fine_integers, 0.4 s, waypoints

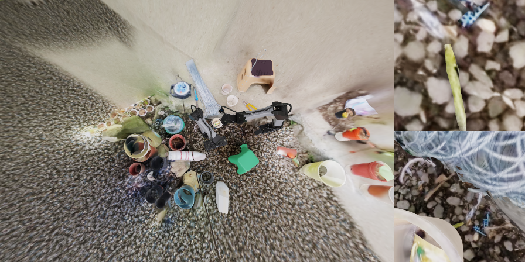R 196 162 293, 41 35 -85, 42 -89 -16, 6. L 141 259 72, 21 -40 -89, -76 -64 10, 31. Camera -78 473 1327, 22 -6 -97, -28 -96 0
19601,16186,29323,-27296,-5437,-7049,588,14080,25898,7213,25597,-11569,5277,3070

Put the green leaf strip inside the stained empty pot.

19597,16173,29316,-27290,-5437,-7049,0,14834,24499,2715,26192,-11180,4656,2972
